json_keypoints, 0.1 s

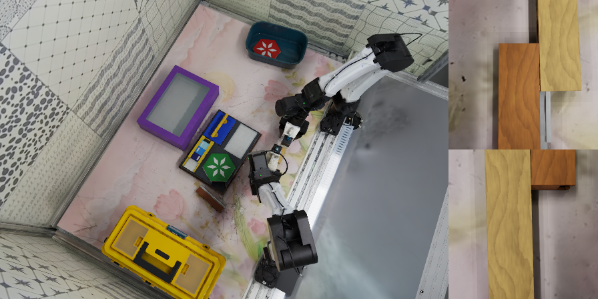R 137 -116 16, 3 41 -91, 100 2 4, 37. L 149 38 20, 0 -50 -87, -100 -1 0, 31. Camera 158 376 1189, 14 -28 -95, -89 -45 0
{"right": {"points": [133.5, -165.7, 125.2, 108.1, -116.6, 14.9, 165.1, -115.5, 17.0]}, "left": {"points": [148.9, 97.8, 123.5, 123.8, 37.5, 19.7, 174.4, 38.0, 19.5]}}

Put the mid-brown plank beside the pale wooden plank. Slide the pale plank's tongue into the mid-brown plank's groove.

{"right": {"points": [132.7, -166.0, 125.6, 105.4, -117.6, 15.4, 163.1, -116.3, 16.8]}, "left": {"points": [148.9, 97.8, 123.5, 124.2, 37.5, 19.6, 174.1, 38.0, 19.5]}}
